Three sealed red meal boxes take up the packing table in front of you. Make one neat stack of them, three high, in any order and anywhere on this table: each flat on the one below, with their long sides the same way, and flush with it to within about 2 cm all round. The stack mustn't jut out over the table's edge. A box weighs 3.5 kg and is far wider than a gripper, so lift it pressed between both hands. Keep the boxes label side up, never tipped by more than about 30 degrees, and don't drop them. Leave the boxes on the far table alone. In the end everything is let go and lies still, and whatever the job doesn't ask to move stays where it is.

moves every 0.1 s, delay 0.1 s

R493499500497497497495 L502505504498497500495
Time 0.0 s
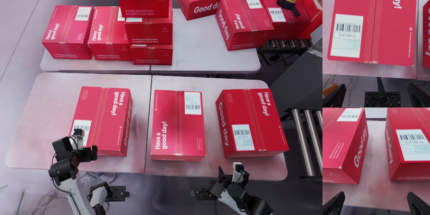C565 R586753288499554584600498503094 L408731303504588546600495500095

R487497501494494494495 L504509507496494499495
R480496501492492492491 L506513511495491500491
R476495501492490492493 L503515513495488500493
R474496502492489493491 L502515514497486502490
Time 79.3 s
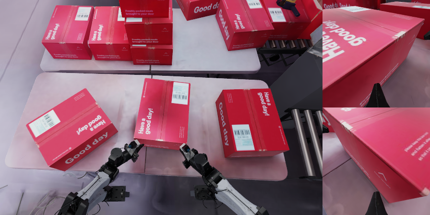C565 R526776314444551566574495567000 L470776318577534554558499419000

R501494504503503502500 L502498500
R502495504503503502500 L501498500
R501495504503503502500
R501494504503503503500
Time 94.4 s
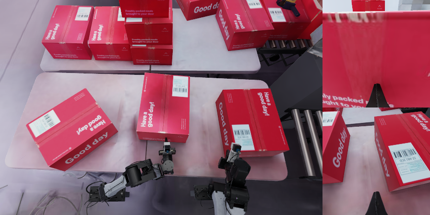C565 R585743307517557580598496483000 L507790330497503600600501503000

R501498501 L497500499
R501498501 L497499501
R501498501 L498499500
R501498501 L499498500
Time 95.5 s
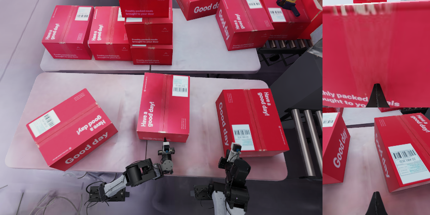C565 R585742307517557581598496483000 L505791330496503600600502504000

L488482508503497497500
L486480510503496497500
L487480513503496496500
L487480516503495496500
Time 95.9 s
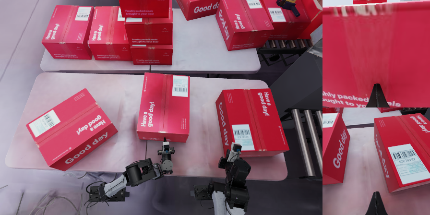C565 R585742307517556581598496482000 L504791330496503600600503504000

L488480519503495495500
L488480522503494495500
L488479524503494495500
L487479527503494495500
L487479530503493495500
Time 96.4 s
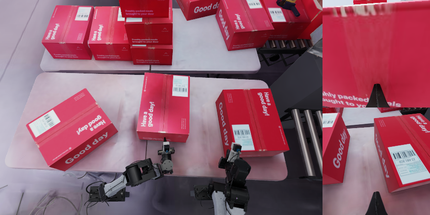C565 R585742307517556581598495483000 L504791330496503600600504504000

L487479532504493495500
L487479534504493494500
L487479536504494494500
L487479538504494493500
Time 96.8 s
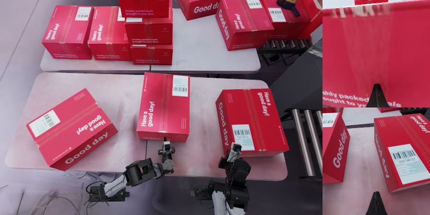C565 R585742307517556581598495483000 L505791331493504600600505507000

L487479538504495493500
L487479539505495493500
L486479539505495492500
L486478540505495492500
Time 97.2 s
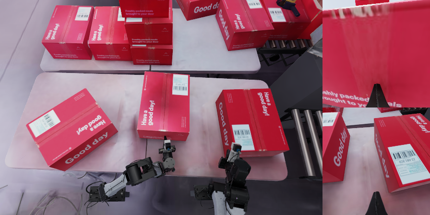C565 R585742307517556581598495483000 L505791333491504600599506509000

L486478540505495493500
L486478541505495493500
L486478541505495492500
L485478541505496493500
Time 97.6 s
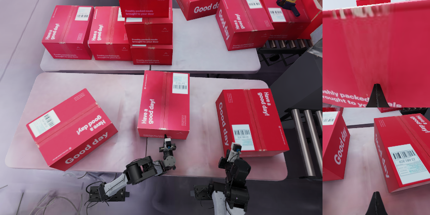C565 R585742307517556581598495483000 L506791335489504599599506510000

L485478541505496493500
L485479539505496493500
L484478539505497492500
L483478540505497492500
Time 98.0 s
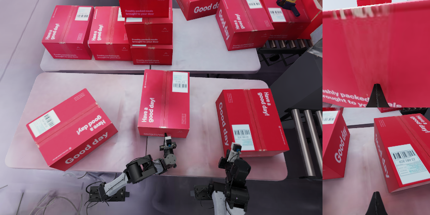C565 R585742307517556581598495483000 L506791337488504599599506512000

L483478541505497493500
L500500500500500500500
L500500500
L498499500
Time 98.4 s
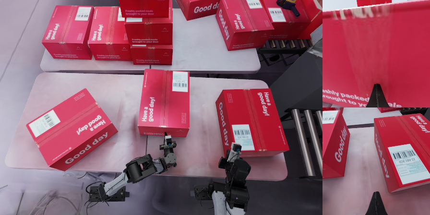C565 R585742307517556581598495483000 L506791338488504599599506512000

L498499501
L498499501
L498499501
hold
L498499501
hold
L498499501
L498499501
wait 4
L495495500501498498500
L490492500502497496500
